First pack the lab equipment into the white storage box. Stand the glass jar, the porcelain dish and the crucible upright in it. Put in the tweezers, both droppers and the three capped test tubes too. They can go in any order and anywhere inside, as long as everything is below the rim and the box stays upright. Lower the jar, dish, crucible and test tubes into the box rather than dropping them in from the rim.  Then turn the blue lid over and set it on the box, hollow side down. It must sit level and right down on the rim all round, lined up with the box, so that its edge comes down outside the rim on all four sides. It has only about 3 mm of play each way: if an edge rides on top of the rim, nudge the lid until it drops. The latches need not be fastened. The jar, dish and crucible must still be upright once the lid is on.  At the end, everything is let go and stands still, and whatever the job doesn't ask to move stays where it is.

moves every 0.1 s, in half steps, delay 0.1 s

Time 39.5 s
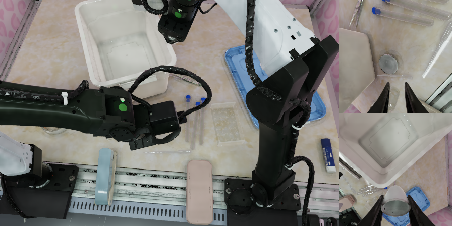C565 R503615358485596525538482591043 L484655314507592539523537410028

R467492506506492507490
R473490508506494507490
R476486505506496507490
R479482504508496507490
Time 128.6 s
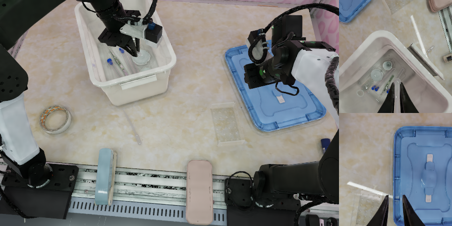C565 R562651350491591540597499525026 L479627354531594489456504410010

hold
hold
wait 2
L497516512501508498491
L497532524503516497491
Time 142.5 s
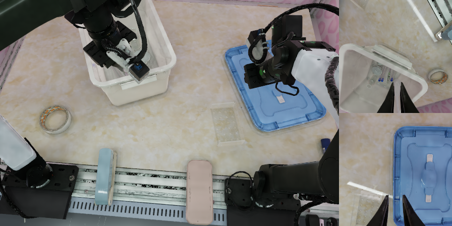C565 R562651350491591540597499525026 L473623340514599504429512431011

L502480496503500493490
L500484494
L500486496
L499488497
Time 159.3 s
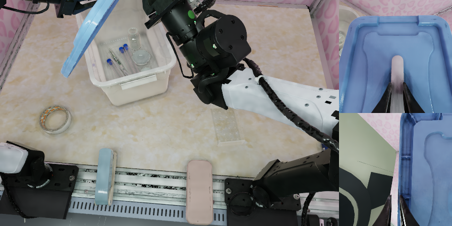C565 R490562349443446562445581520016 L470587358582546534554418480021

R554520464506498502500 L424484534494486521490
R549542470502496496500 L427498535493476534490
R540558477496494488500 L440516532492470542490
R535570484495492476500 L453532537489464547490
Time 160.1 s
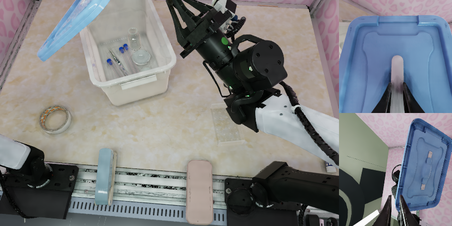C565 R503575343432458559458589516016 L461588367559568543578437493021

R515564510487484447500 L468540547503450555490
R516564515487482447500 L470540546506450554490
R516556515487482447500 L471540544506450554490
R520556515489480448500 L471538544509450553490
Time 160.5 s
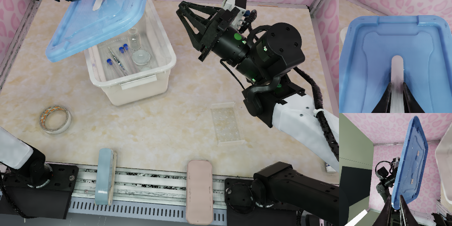C565 R508583346419482556483598506016 L464596370532581548592461504021

R520560515487480447500 L469538544511448552490
R526556511488478450500 L470542542513450553490
R527556509488478450500 L473546541516450552490
R529556508488476454500 L479548546520454547490
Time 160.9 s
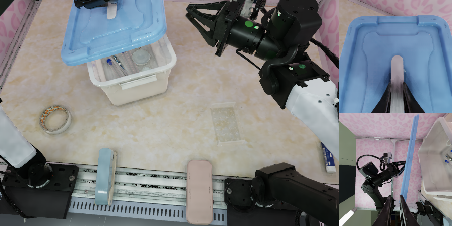C565 R512587349413504549506600502016 L467606374507585552597482515021

R533554505491476458500 L487550549524456542490
R523550501491482468500 L478528543524464531490
R524546499493482469500 L480522539524468521490
R527544498495482470500 L479522535524474514490
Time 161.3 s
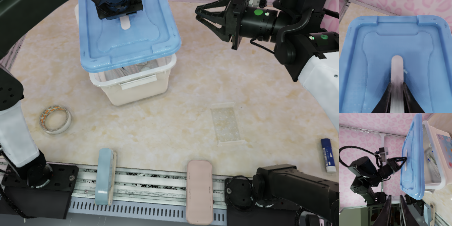C565 R516592350411521541523597500016 L471615377492583555597494523021

R535538505496480468500 L472536521517478516490
R535540504496480468500 L465546507510484519490
R526538495495482476500 L461526506508484516490
R528542496493482475500 L463498511514484512490
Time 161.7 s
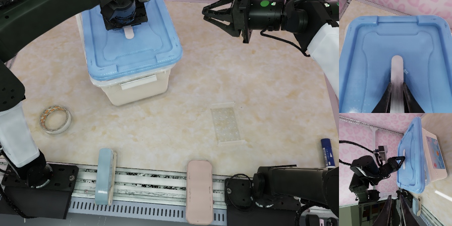C565 R521593353412533535537593503016 L472624377487583554597499525021

R531540498493484474500 L462482513513484510490
R527530502496486479500 L463480511511484509490
R520526504498490484500 L461478510511484509490
R514524508498494488500 L462480508511484509490
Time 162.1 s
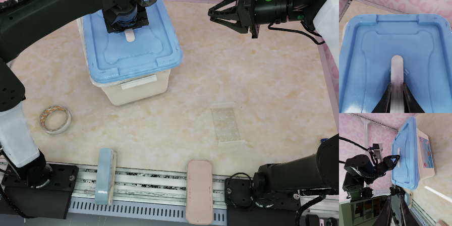C565 R524596354414542529545589506016 L472625377487583555597499525021

R512518518499498491500 L465480507511486509490
R512516522501500492500 L470480505510488508490
R514516523500502494500 L472482504508492507490
R514514525500502494500 L480484502506494507490
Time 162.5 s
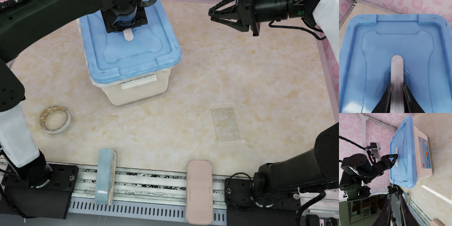C565 R524596356414543528547588509016 L469624378483581557596500530021

R515514526500502494500 L486490503505498504490
R514514525499502493500 L492496503
R513516516499502493500
R511518511496502494500
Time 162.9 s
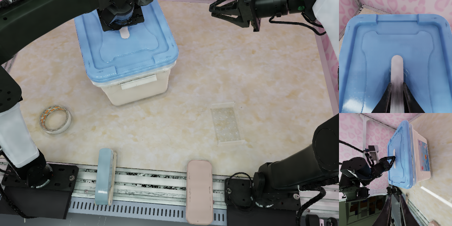C565 R525595358414543529547587511016 L467622378480579558595501531021

R511518509496504494500 L504502502
R511518509495504496500 L504504500
R511518509495504496500 L504504500
R510516508495502496500 L504502502
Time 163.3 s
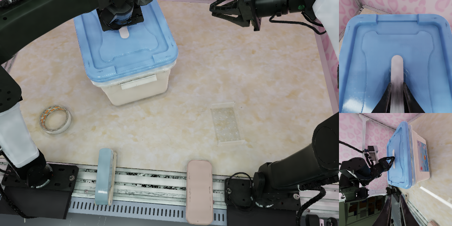C565 R526596359415544529548587510016 L467622378480579558595501531021

R505512504 L504500502
R502506501 L506498502
L504500502
hold
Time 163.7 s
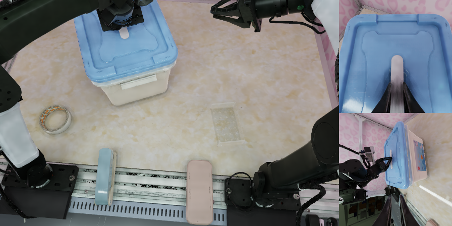C565 R526598359416546529550586508016 L467622378480579558595501531021

hold
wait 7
L498506504
L499510508499498497490
L496510509
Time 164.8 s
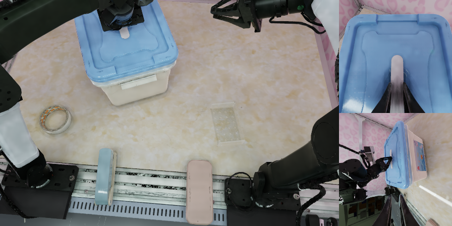C565 R526598359416546529550586508016 L467623378481579558595501531021

L497512507
L498518504
L502516501
L501510498
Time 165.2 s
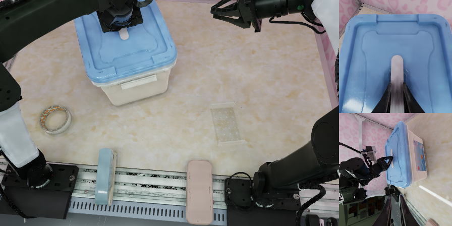C565 R526598359416546529550586508016 L466625379480580557595501532021

L501506498500500500490
hold
hold
hold
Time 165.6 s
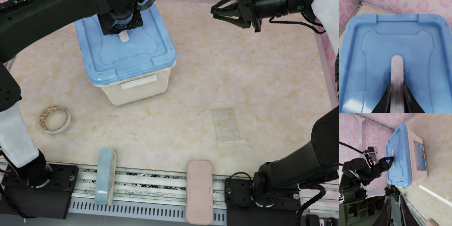C565 R526598359416546529550586508016 L466626379480580557595501532021

hold
L504502502
L507506503503500497490
L506512502
L504516500
L503512499
L504508500
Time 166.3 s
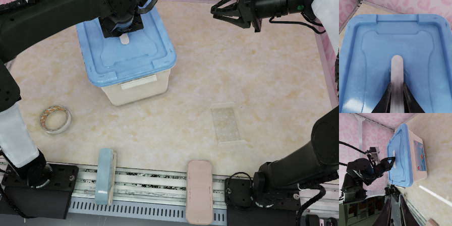C565 R526598359416546529550586508016 L466629379480580557595501532021

L501506498503500499490
L501510498500500500490
L500510500
L502510501
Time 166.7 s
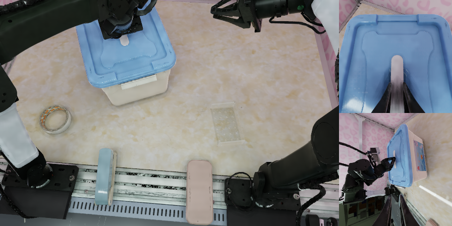C565 R526598359416546529550586508016 L466629378480579558595500531021

L497510492494500504522
L491510485491500507522
L486486477489500511519
L482464469487498512500
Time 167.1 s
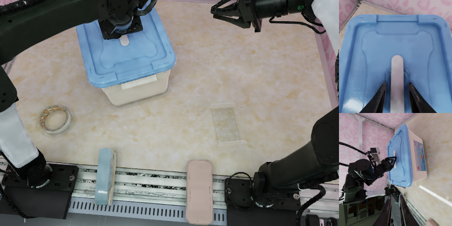C565 R526598359416546529550586508016 L465629378480580557595502531042

L480436459491498507500
L475424449494498504500
L466440434496498505500
L464450429497498503500
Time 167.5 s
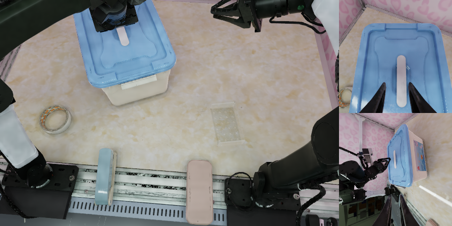C565 R526598359416546529550586508016 L463619374480580557595501532042

L463470437496498505500
L464492446494498509500
L471510456491498511500
L476516464491498511500
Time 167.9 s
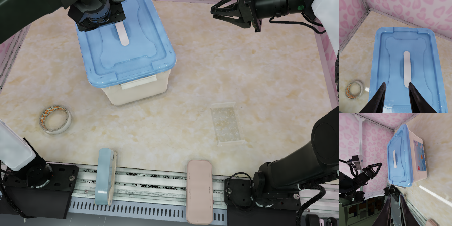C565 R526598359416546529550586508016 L458610365483579559595497532042

L483516474492498510500
L484512476494498509500
L486510477494498509500
L486510475494500509500
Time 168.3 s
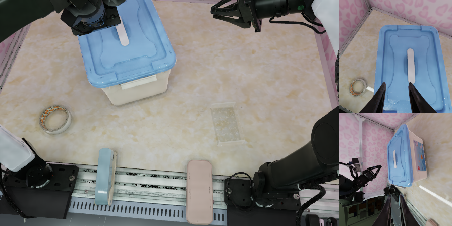C565 R526598359416546529550586508016 L457609363483579559595497532042

L486508477494500509500
L486508477494500509500
L488510482494500509500
L491516485494500509500
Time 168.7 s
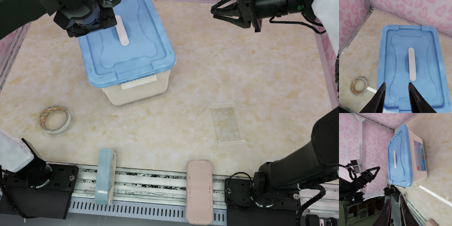C565 R526598359416546529550586508016 L456607361484579560595496531042

L492518488494498510500
L495520491494498510500
L497518492494498509500
L497518492494498509500
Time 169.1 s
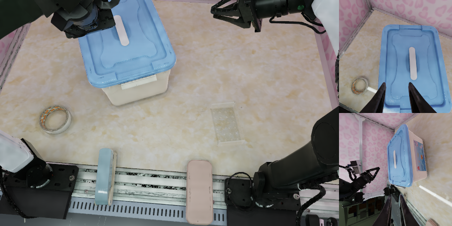C565 R526598359416546529550586508016 L455607360483579560595496531042

L496518494494498509500
L497516497494500509500
L498514499495500507500
L502512501
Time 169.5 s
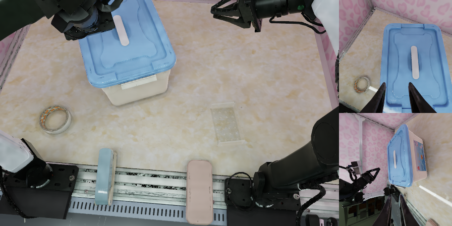C565 R526598359416546529550586508016 L454608359481579558595499532042

L502508501
L502504501
hold
hold
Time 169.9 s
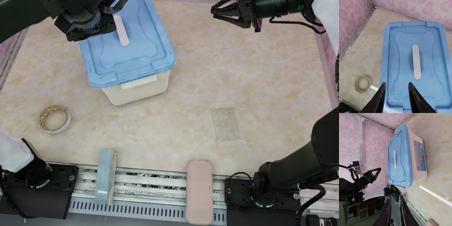C565 R526598359416546529550586508016 L455610359480579557595501532042

hold
hold
hold
hold
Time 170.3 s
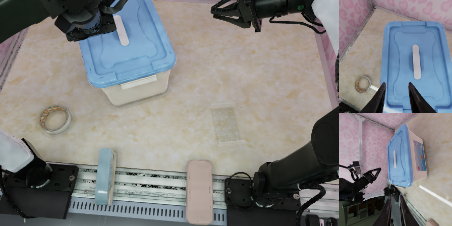C565 R526598359416546529550586508016 L455610359480579557595501532042

hold
hold
hold
hold
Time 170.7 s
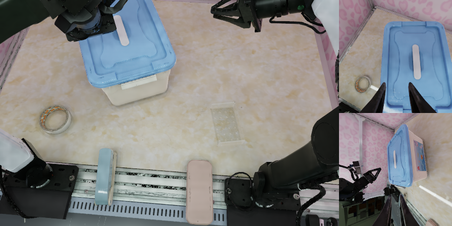C565 R526598359416546529550586508016 L455610359480579557595501532042

hold
hold
hold
hold
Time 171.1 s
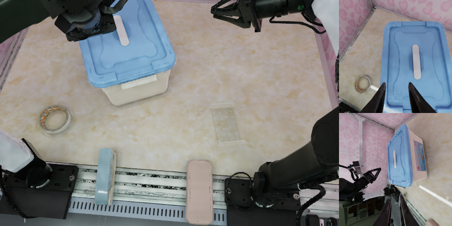C565 R526598359416546529550586508016 L455610359480579557595501532042

done
